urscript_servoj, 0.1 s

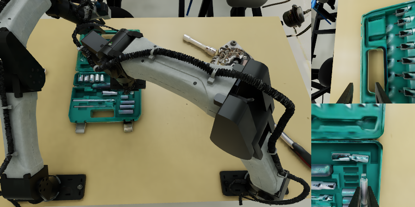R joints 54 134 119 -66 11 52, 317 70 58, 24 1 -97, 2 -100 0, 11. L joints -2 152 142 -61 34 86, 573 194 59, 26 -57 -78, -95 -2 -31, 33. Camera 67 -3 554, 34 -2 -94, -2 -100 1
servoj([0.9419, 2.3466, 2.0793, -1.1488, 0.1928, 0.9050]) # right
rq_move(226) # right
servoj([-0.0401, 2.6445, 2.4851, -1.0587, 0.5964, 1.5072]) # left
rq_move(165) # left

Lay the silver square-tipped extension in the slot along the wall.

servoj([0.9344, 2.3509, 2.0375, -1.1008, 0.1903, 0.8982]) # right
rq_move(241) # right
servoj([-0.0569, 2.6955, 2.5535, -1.0689, 0.5823, 1.4917]) # left
rq_move(161) # left
